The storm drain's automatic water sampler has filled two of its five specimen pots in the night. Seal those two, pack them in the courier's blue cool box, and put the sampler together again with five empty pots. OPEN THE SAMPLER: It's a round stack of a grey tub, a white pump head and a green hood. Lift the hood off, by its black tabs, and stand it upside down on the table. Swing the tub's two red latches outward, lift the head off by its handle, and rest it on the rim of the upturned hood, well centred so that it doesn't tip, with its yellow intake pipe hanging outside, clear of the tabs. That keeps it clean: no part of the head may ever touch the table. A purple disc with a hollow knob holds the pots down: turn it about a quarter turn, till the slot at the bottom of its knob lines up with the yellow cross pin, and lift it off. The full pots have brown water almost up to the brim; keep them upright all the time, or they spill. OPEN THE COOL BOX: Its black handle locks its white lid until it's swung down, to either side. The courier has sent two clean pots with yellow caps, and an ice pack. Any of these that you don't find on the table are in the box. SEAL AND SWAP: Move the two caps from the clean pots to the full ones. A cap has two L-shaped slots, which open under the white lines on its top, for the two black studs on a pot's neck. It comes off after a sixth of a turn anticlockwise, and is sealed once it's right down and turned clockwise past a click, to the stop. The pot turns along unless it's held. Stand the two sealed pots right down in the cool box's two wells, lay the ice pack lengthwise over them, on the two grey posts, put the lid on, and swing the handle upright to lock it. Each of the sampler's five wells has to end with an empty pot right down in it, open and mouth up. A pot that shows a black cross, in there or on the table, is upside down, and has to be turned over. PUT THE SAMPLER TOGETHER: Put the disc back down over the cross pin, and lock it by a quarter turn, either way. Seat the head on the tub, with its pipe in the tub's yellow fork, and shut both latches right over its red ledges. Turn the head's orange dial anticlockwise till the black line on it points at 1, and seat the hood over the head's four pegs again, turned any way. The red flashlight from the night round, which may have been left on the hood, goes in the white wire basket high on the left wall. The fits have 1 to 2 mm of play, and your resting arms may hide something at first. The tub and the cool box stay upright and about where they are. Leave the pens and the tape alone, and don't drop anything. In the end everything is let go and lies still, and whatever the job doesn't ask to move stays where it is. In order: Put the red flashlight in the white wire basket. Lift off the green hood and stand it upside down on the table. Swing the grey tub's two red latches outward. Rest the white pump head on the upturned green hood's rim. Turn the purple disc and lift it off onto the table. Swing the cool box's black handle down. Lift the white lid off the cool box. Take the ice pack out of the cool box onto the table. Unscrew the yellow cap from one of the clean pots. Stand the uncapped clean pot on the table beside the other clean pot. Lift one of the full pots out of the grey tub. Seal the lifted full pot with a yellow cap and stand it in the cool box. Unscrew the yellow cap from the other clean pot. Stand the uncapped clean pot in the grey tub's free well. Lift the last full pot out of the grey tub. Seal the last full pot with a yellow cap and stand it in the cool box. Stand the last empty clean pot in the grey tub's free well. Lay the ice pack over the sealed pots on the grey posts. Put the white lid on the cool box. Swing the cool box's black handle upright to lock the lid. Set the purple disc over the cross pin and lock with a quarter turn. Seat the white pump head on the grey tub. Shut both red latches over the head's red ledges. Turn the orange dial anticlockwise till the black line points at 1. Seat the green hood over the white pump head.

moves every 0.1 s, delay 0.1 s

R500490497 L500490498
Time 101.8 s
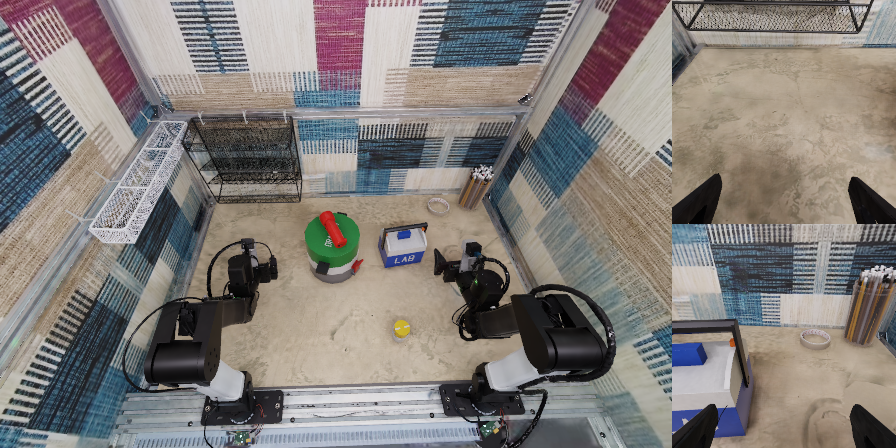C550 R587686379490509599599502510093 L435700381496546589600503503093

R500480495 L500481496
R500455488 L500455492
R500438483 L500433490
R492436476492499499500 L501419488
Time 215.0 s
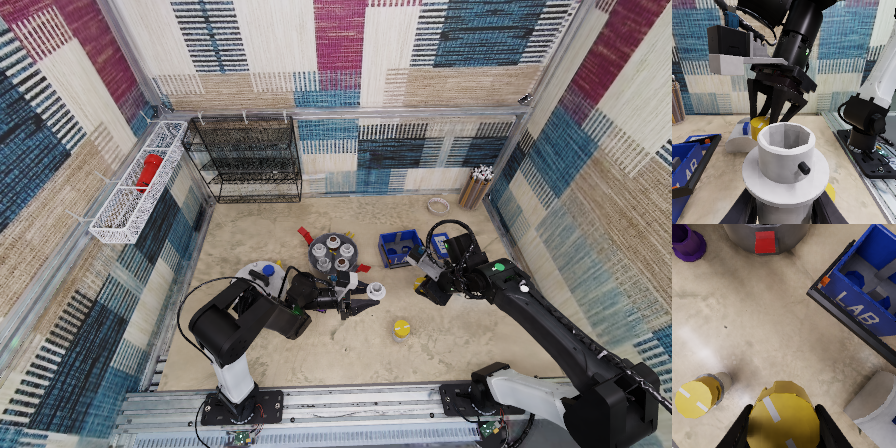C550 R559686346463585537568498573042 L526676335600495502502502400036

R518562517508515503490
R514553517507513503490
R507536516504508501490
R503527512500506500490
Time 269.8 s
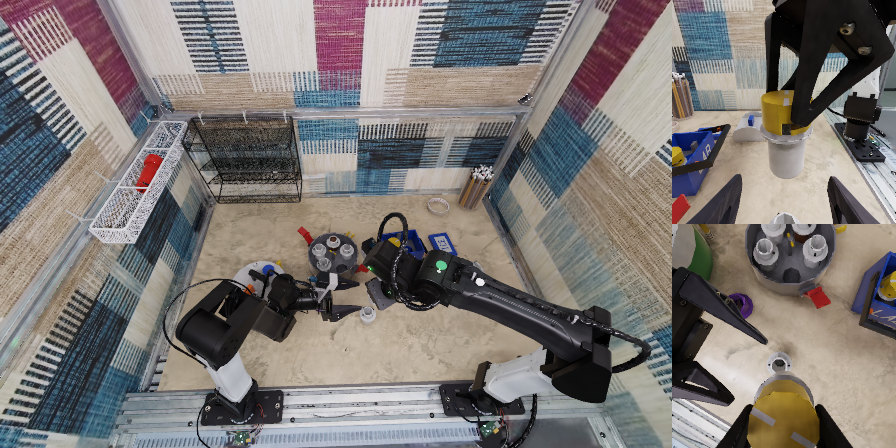C550 R524667336475587542586500550042 L514677336600495503503502400063

hold
hold
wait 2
L504501499
L508501499
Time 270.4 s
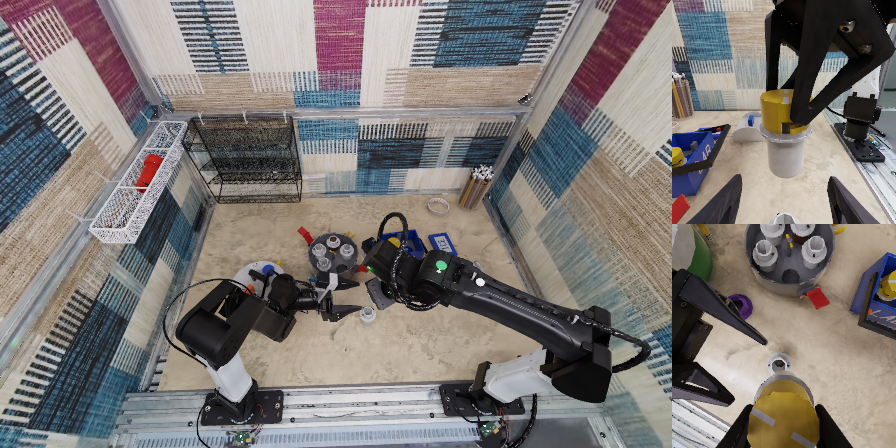C550 R524666336475587543587500550042 L515677335600495502503502400063

L514500500
L518499503
L522497506
L523498507
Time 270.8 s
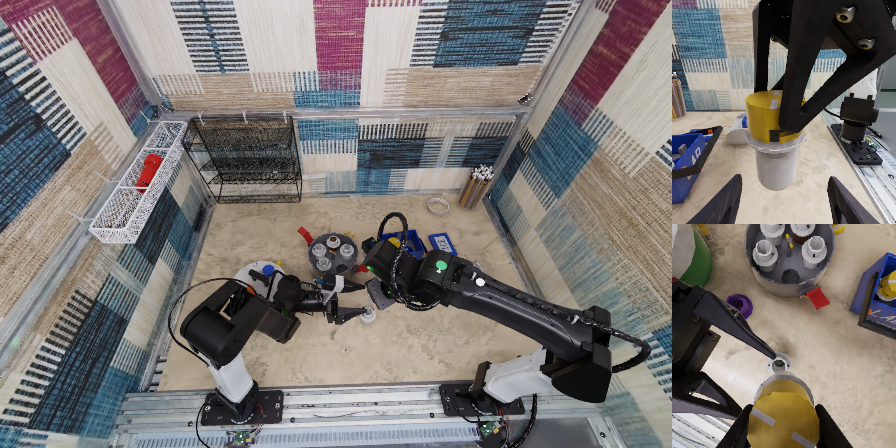C550 R524666336475587543587500550042 L519677334600495501501501400063

L520499507
L516500507
L510500507
L507499506
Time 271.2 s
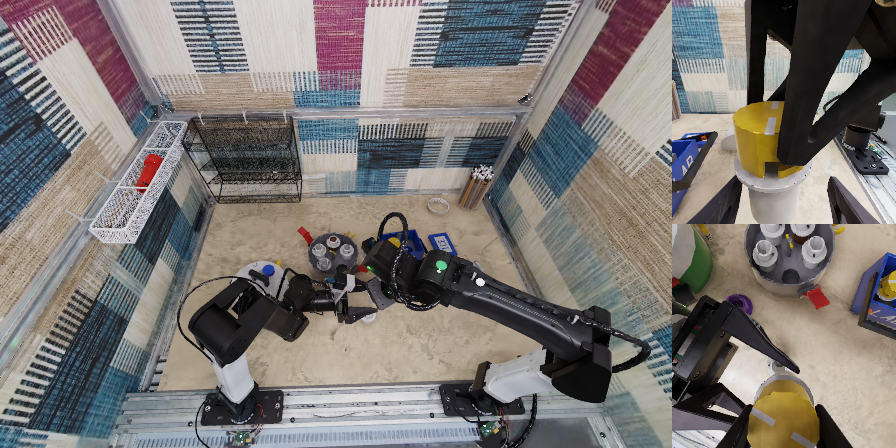C550 R524666336475587543587500550042 L525677334600495501501501400063

L504499505501499501492
L503499505501499500492
L503498505501499500495
L502498504
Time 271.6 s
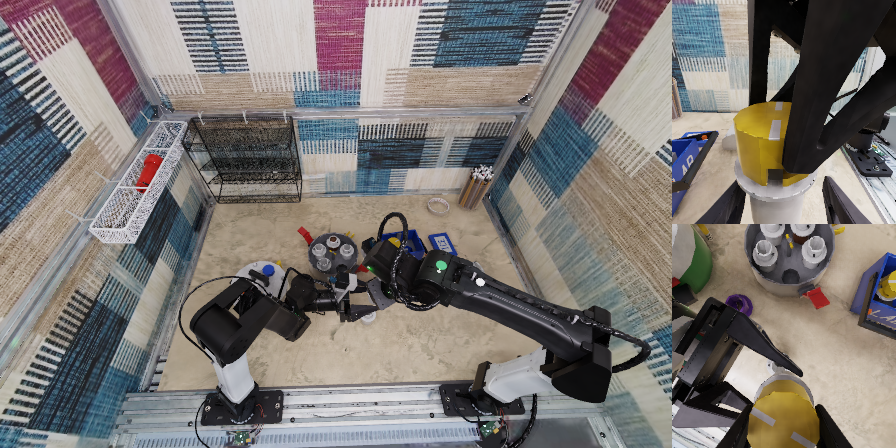C550 R524666336475587543587500550042 L526677334600496502502500400056

L502497504
L502498503
L501499502501500500482
L500499501501500500482
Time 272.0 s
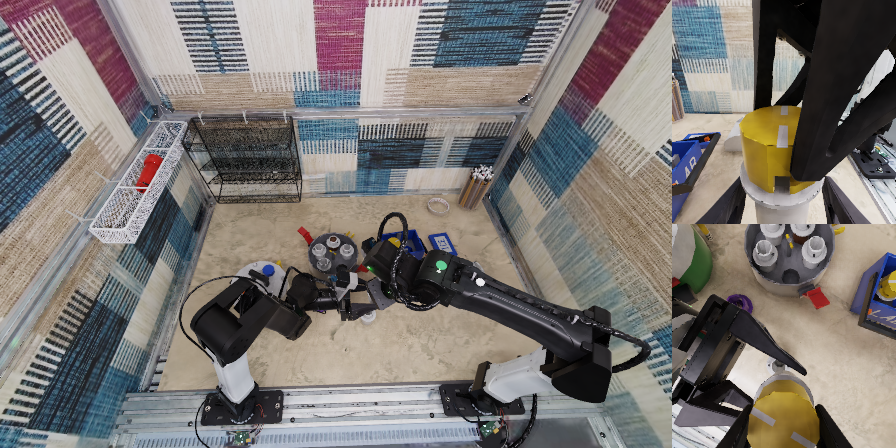C550 R524666336475587543587500550042 L526677335600495502502501400051

L500500500500500501474
L500501500500500500483
L500500500500500500486
L500499499500500500486
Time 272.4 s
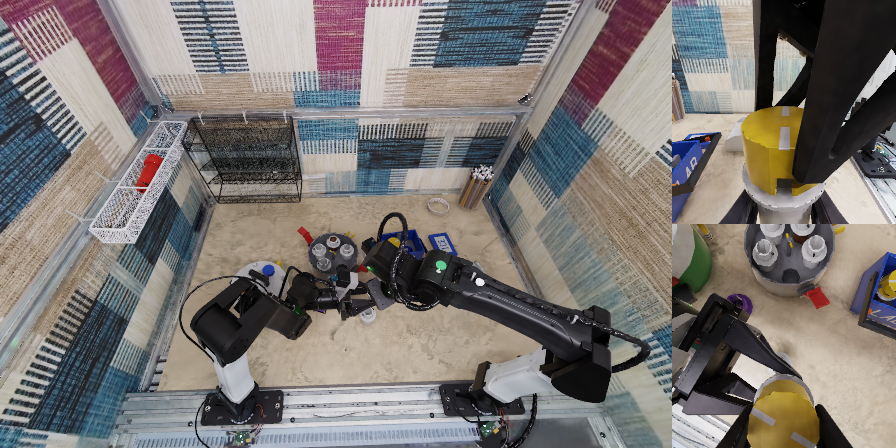C550 R524666336475587543587500550042 L527677336600496502502501400036

L500500500500500500486
hold
R499499500500495501490
R499499500500490501490
R499499500500481501490
R498499499500474501490
R498498497500464502490
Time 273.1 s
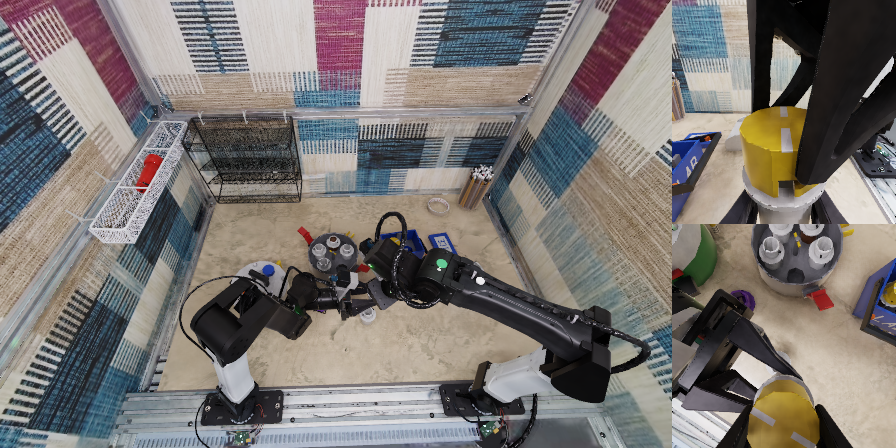C550 R524667336473587540581499558042 L527677336600496503503501400036

R498498496500457502490
R498499495500451502490
R498499494501449502490 L500500498
R497498493501452502490 L500500497
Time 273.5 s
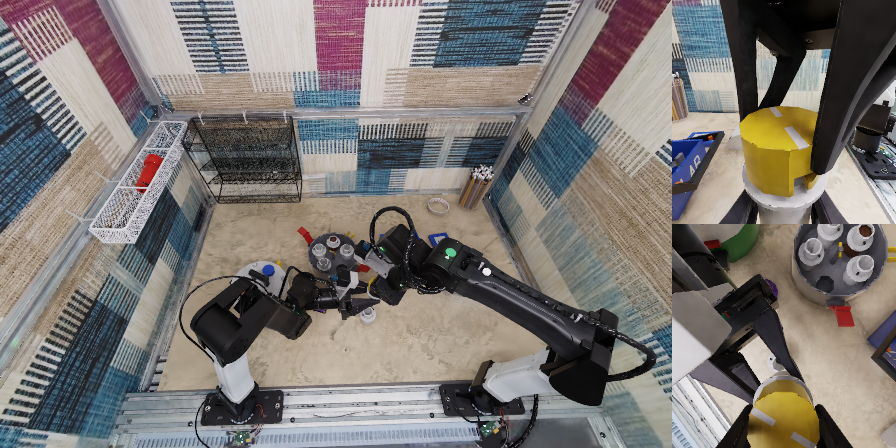C550 R524667337459588525555501584042 L527677336600496504504501400036

R497499494501456501490 L500500497
R498499494500463501490 L499500497
R499499494500470502490 L499500497
R499499495500480502490 L499500497
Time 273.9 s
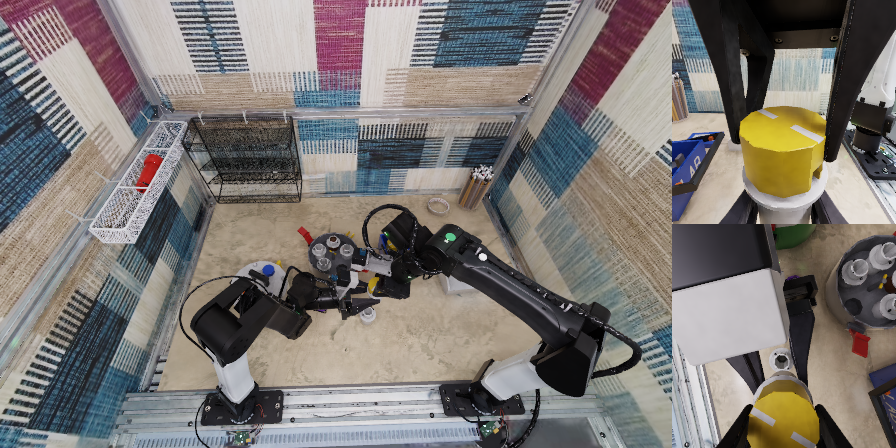C550 R524666337454588509519501598042 L527677336600496504504501400036

R499499495500487503490 L499500498
R499500496499493502490 L499500498
R499500497498496502490
R500494496499497504490
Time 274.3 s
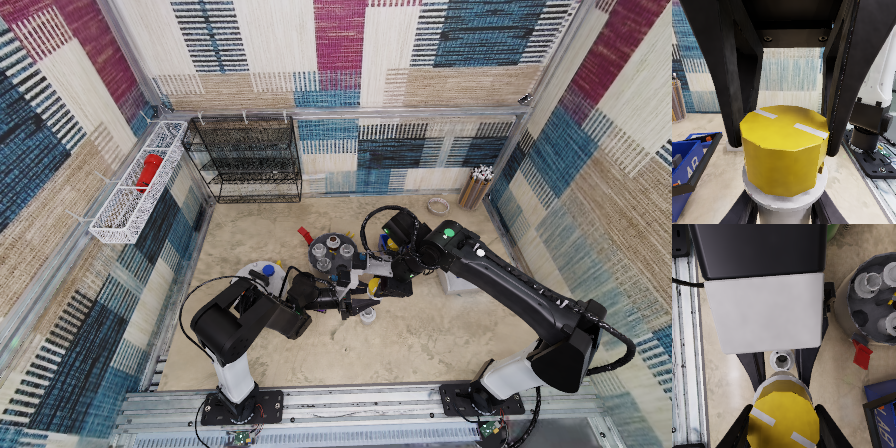C550 R524666336453588505507499600042 L527677336600496503503501400036

R501489495500498505490
R503482494502498507490
R505475492505499508490
R506472492505499508490
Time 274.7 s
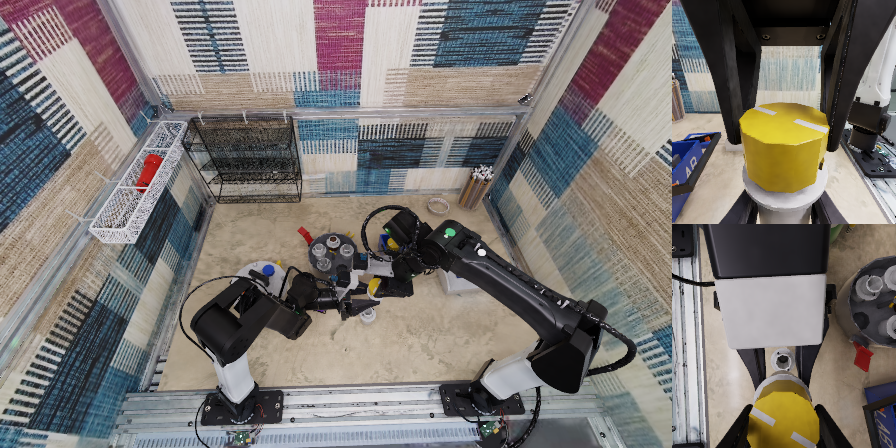C550 R524665335451587504506498600042 L527677335600496502502501400036

R506475492505500507490
R505483493503500505490
R505490494501500503490 L500499502
R504494495 L500499502
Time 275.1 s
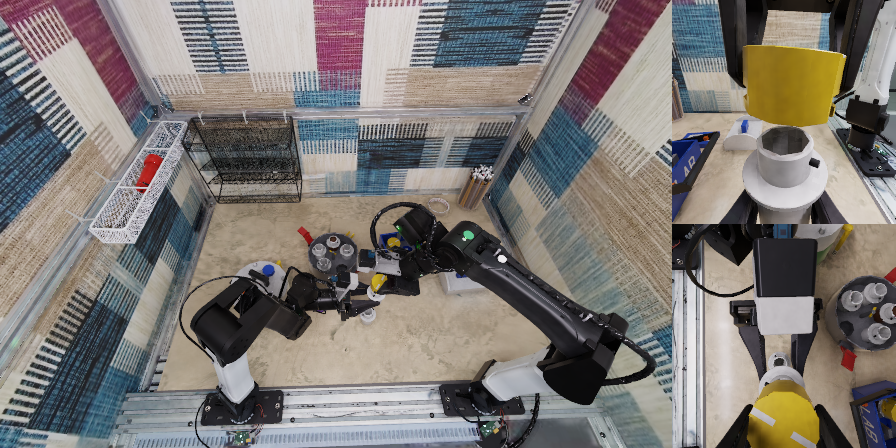C550 R525659335446584509506493600042 L526677335600496502502501400036

R503495495 L500499502
R503496495 L500499502
R503496495
R503496495
R502498496
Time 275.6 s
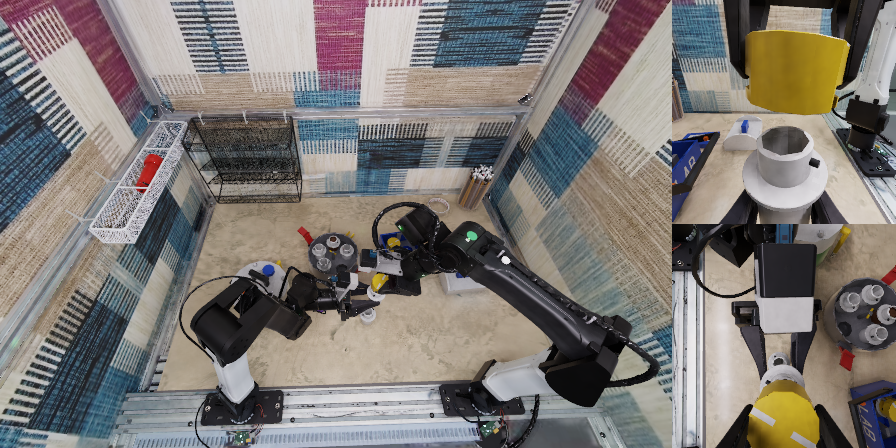C550 R525657334445583510506492599042 L526677335600496502502501400036

R501501497
R501503498
R500503499
R500503499
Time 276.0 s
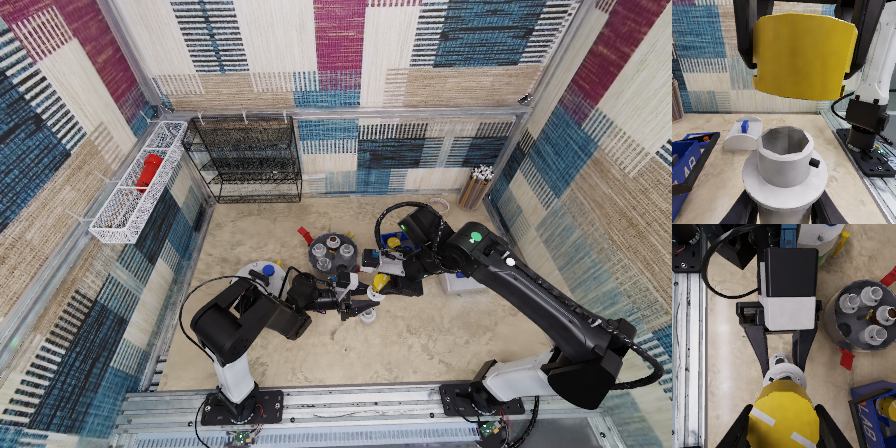C550 R526657334444583510506492600042 L526677335600496502502501400036

R500503499
R500503499
R500502499
hold
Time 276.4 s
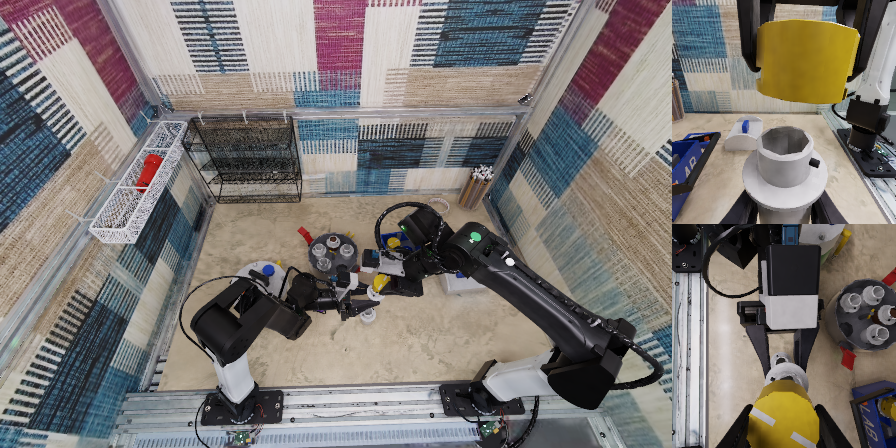C550 R526657333444583509506493600042 L526677335600496502502501400036

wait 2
R507486509500506500490
R514472518499512501490
R526475529500521501490
R535488534499528501490
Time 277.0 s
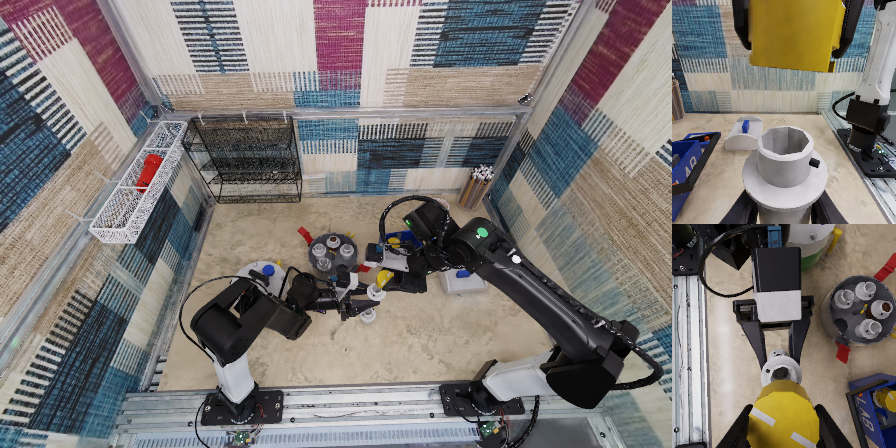C550 R528652336444582513512492599042 L526677335600496502502501400036

R546526530497533500490
R553547527498536500490
R553559525501535501490
R547556531506534503490
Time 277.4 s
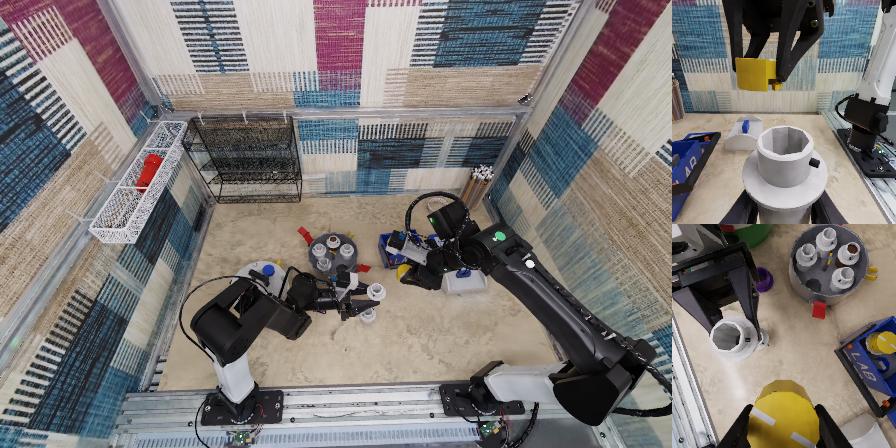C550 R544663342452584524543499590042 L526677335600496502502501400036

R539557533509531504490
R534558532510528504490
R528561527511523503490
R524562525511520503490
